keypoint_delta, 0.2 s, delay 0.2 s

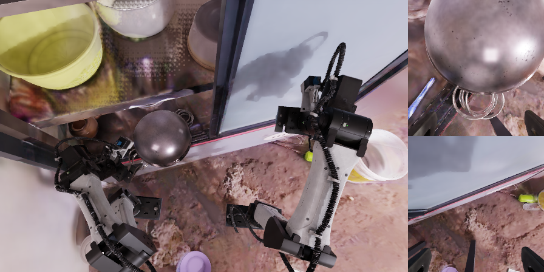R 269 574 252, 3 89 46, 99 2 -10, 94. L -262 783 189, 41 76 50, 80 -4 -59, 94. Camera 889, 1 94 33, 100 -1 0

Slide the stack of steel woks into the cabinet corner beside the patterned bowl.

L499516503511490497523484512
